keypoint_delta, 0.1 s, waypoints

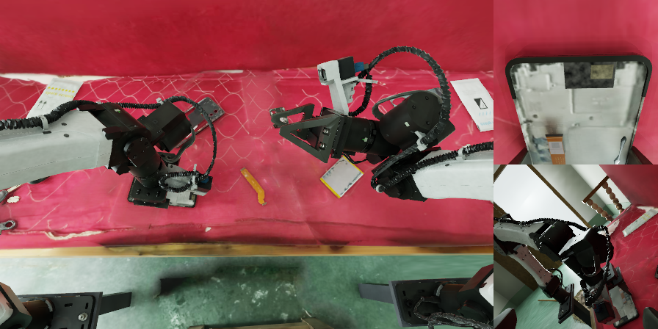R 62 339 224, -99 -12 9, -2 70 71, 94. L -181 540 179, -2 100 -1, -11 -1 -99, 69. Camera 554, 1 91 41, 100 -1 0

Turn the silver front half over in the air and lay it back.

R500501501501499498500499498 L500456506503500508501498494
